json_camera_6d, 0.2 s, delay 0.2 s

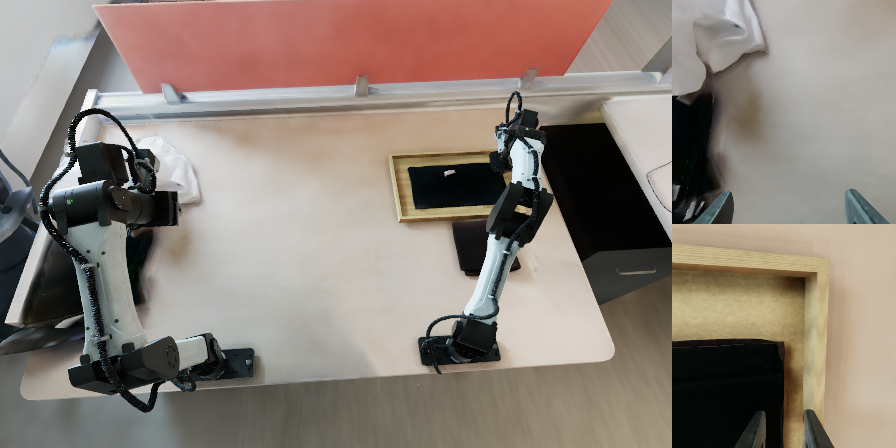R 540 -180 1127, 27 16 95, 95 -19 -23, 23. L -369 -29 745, -4 -1 100, 100 -4 4, 65. Camera 956, 0 -47 -88
{"right": {"position": [0.540, -0.180, 1.127], "rotation": [-0.146, -0.968, 0.203, 0.953, -0.192, -0.235], "gripper": 0.023}, "left": {"position": [-0.369, -0.029, 0.745], "rotation": [-0.037, -0.999, -0.008, 0.998, -0.037, 0.041], "gripper": 0.065}}

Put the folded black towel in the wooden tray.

{"right": {"position": [0.525, -0.190, 1.058], "rotation": [-0.125, -0.984, 0.127, 0.977, -0.145, -0.159], "gripper": 0.042}, "left": {"position": [-0.369, -0.029, 0.745], "rotation": [-0.037, -0.999, -0.007, 0.998, -0.038, 0.041], "gripper": 0.066}}
